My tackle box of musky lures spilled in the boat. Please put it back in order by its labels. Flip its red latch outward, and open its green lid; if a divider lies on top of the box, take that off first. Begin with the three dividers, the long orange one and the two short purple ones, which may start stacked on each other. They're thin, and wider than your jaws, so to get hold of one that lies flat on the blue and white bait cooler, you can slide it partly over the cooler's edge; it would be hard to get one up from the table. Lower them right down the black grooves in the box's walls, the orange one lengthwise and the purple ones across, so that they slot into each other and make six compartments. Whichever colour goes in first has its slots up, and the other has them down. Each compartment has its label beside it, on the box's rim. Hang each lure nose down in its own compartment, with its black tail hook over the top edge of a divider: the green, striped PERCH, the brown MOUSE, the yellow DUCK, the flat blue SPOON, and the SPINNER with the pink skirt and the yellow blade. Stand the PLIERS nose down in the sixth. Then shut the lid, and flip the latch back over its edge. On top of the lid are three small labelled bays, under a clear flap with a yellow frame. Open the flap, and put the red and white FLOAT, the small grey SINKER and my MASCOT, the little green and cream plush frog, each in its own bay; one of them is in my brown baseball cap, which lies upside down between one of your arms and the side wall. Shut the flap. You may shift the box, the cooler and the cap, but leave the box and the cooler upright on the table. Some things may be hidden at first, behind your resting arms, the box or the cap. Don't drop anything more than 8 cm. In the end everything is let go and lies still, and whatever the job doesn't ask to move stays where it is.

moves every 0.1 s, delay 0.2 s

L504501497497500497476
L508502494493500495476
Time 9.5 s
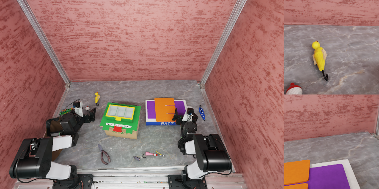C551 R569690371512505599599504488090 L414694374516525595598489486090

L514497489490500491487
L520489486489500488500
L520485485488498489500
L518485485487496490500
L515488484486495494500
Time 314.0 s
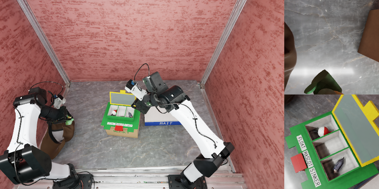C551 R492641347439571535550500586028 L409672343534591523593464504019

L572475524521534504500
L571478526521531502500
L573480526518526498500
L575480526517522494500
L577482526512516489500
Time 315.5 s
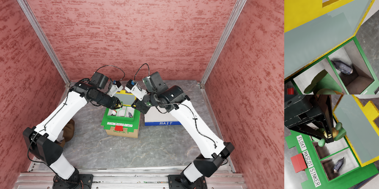C551 R492641347439571535550500586028 L471664357557580519573461443018

L505494503502501497500
L503499501
hold
L500502500
L499503499
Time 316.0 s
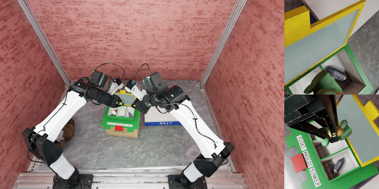C551 R492641347439571535550500586028 L473661359561577521570460441018

L499503499
L499503499
L499503499
L499503499
L499503499
L499502499
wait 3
L500503499500502501500
L501506498500503501500
L501511495500506501500
L502516494501509502500
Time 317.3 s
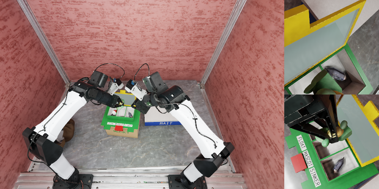C551 R492641347439571535550500586028 L472661358561577520570460441018

L503514495502509501500
L503510497503509501500
L503509499503506500500
L503509501503505499500
L503512501502503499500
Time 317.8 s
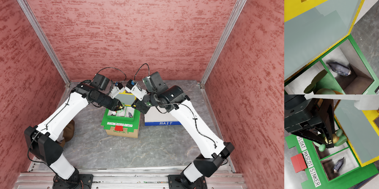C551 R492641347439571535550500586028 L472667357560579515567461437018

L503510501503503499500
L502507501503502499500
L502504500503502498500
L502499500503502498500
L502495500504502498500
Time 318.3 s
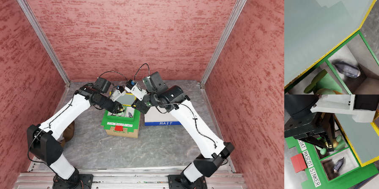C551 R492641347439571535550500586028 L473674356559580513567461437018

L499495499503501499500
L499495499503501500500
L498494499
L498494499
L498494499
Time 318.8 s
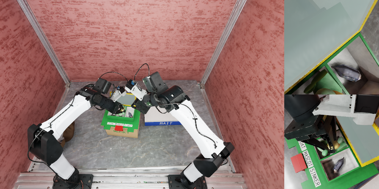C551 R492641347439571535550500586028 L473675357561578513565460436018

L498494499
L498495499
L499497499
hold
hold
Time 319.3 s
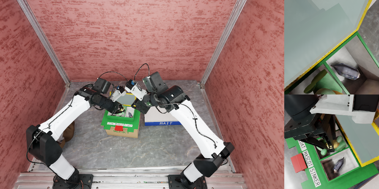C551 R492641347439571535550500586028 L473673356561578515565462434018

hold
R501503509502498499495 L501500500500500500518
R502505518505496499495 L501500500500500499518
R507514535509490501490 L501500500500500500511
R511519549512483503490 L499501501
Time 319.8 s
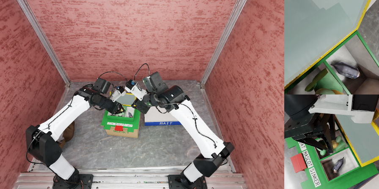C551 R492642348440572536550499586023 L473673356561578514565462434034

R512529556509482505490 L496498500
R507534558505483507493 L494494499498500500500
R498532545499487507495 L489486497
R493525534496491507500 L487478495
R491509516498493506500 L483467497500499500500
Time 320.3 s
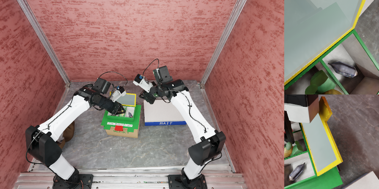C551 R500654371435568533543497590006 L473672355560579513565462434035

R492495505501494506500 L482459497501499499500
R495489498503495505500 L469458494508496498500
R497490498502496504500 L455462491514492498500
R498492498502497503500 L439474482519487498500
R498492498502497503500 L433481478524484499500
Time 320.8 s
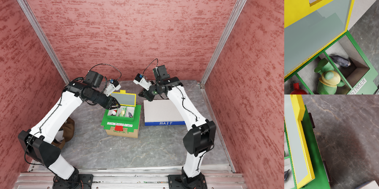C551 R498658376432567528539501592005 L463657355560576523567466434035

R499494499501498502500 L434493478527482501500
R500496499 L439498481529481502500
R500497499 L453504488524484502500
L464505494520487503500
L480502504513493502500
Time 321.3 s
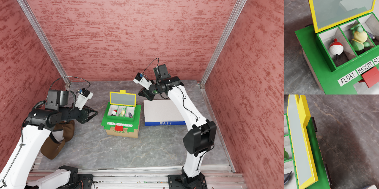C551 R497657376429565528537501593005 L437655340550564558583485446035

L490501509507496501500
L496498511504498501500
L498498510503499500500
L498500508
L499500508
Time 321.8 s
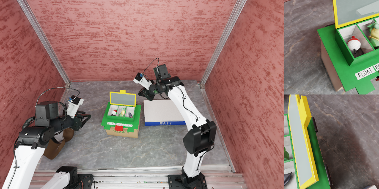C551 R497656376429565527537501593005 L432655339545559567586492449035

L499501506
L499501504
hold
hold
hold
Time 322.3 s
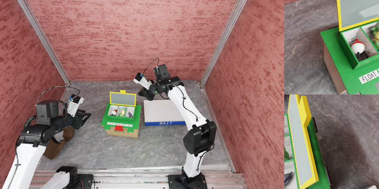C551 R497656376429565527537501593005 L431656341544559568586492450035

hold
hold
hold
hold
hold
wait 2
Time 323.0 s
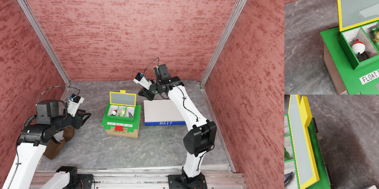C551 R497656375429565528537501593004 L432655341545558568586492450035

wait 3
L504503505494496502465
L507505510488492503465
L521504518482487505486
L530503525477481506500
L540505525479476508500
L541507522482472511500
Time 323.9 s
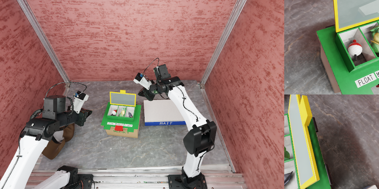C551 R497656375429565527537501593004 L440656345541569560587489453000

L547507513489470513500
L551504510495470514500
L548508506500473511500
L541510504503476509500
L518514507504480506500
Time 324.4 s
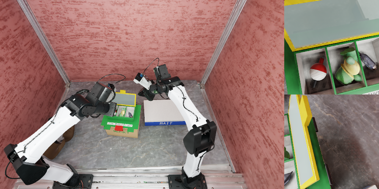C551 R497656375429565528537501593004 L469659350520582553596495472000

L504514513504485504500
L493513514503489503500
L492513513503492503500
L494511510502494503500
L496508508502495503500
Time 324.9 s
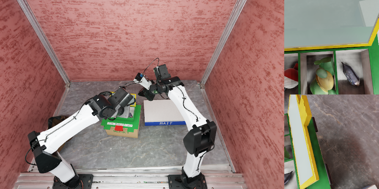C551 R497656375429565528537501593004 L475664352510582556599499484000

L496504506502496502500
L496504506502496503500
L495504505501496503500
L495504505501496503500
L496504504501496503500
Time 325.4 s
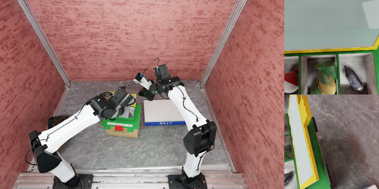C551 R497656375429565528537501593004 L475665353510582557599499484000

L497503503501497502500
L498501501
hold
hold
hold
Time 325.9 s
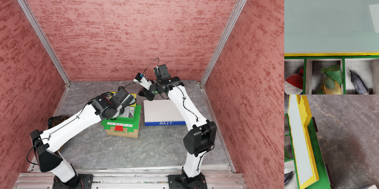C551 R497656375429565528537501593004 L474666354506581558599501488000

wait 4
L500502500
L500503502
L499505504
L499506507
L499507509
L500508510
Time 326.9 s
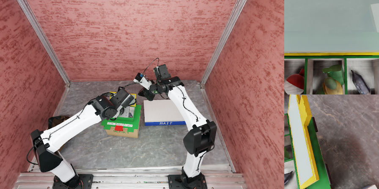C551 R497656375429565528537501593004 L473667354505581558599502489000

L502508509
L504509509
L504508509
L505509509
L504509509
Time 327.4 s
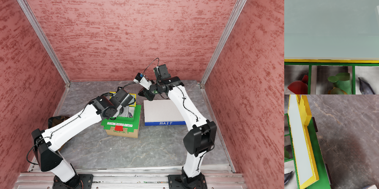C551 R497656375429565528537501593004 L472670357504581558599502490000

L504509509
L504509509
L504510509
L504509507
L504507505
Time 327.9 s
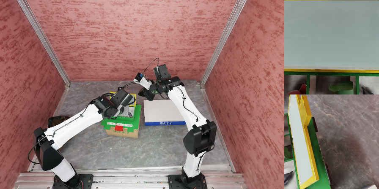C551 R497656375429565528537501593004 L472673359504581558600502490000

L503501500499503500500
L502496496
L502488490
L502479484
L501469481
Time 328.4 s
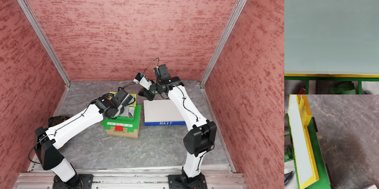C551 R497656375429565528537501593004 L471674359503582558599503490000

L502462478
L501465480
L498468483
L497476488
L496483492
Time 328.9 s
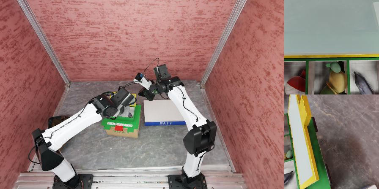C551 R497656375429565528537501593004 L473666354505582557599503488000

L497487495
L498488496502500498500
L500487497503500497500
L500487498503500497500
L500488498503500497500
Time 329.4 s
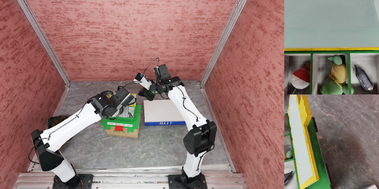C551 R497656375429565528537501593004 L472664352503583556599504488000

L500490499502500498500
L501495500
hold
L501502500
L500502500
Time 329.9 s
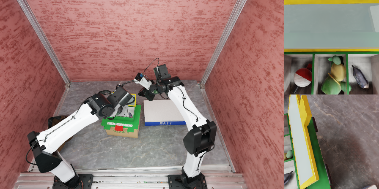C551 R497656375429565528537501593004 L472661352505581558599502489000

L500502500
L500502500
L500502500
L500502500
L500502500
L501502500
L501502500
L498496494
L496489488498500502500
L490479485498502498500
R500499500 L484471487499503494500
R494501504501500500500 L462480493499505491500
R488503508 L444486497500508488500
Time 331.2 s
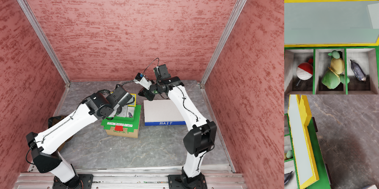C551 R497656375429565528537501593004 L471656349507582557599501487000

R479510514 L432496498504512487500
R470517519501500501500 L438499495509517487500
R468521518 L452503490517522490500
R472519515500500501500 L460503489523524492500
R481505505 L473503490523522496500
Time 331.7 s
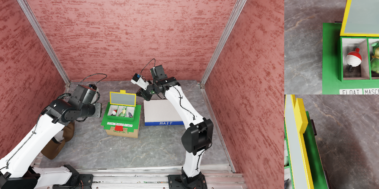C551 R492661378430566527537501593004 L440656345519578560598488486000

R487495495 L482500493522520499500
R489486483 L499495501517517500500
R490479473500500501500 L507495504511514501500
R489478462 L510493507508510500500
R491480454 L508495506506507499500
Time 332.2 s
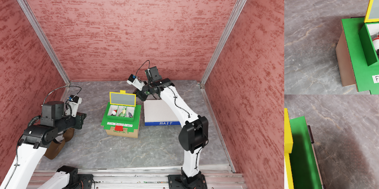C551 R487661378430566529538500592004 L428659340529565570595490470000

R491490453500500502500 L506497506504505499500
R491498457 L505498505503505499500
R491509464 L503498504503503499500
R491514471502501503500 L502499503
R492520479502501503500
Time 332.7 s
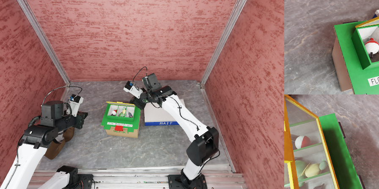C551 R485660360430566527537500593004 L430658342533562571593491464000

R493521484501501502500
R494515492502501502500
R495510497502501502500
R496506500503501503500
R496504500502501503500
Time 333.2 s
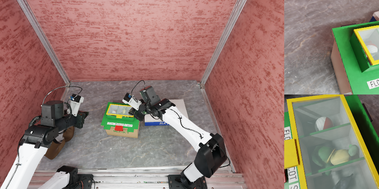C551 R484670352430567526536501593004 L430658342534561571593491463000

R497500500
R499499498500501500500
R503487496
R508475494
R509467495
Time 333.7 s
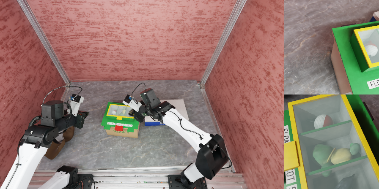C551 R484671352430566527537501593004 L430658342534561571593491463000

R508461497502500502500
R505471497502500502500
R504484498
R503492499
R502492501
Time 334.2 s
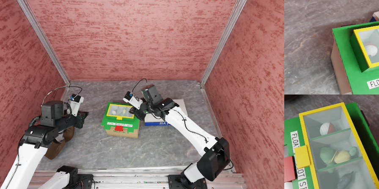C551 R486663350430566527537501593004 L430658342534561572593491463000

R501491502
R500490502
R499491501
R499493500
R499497500
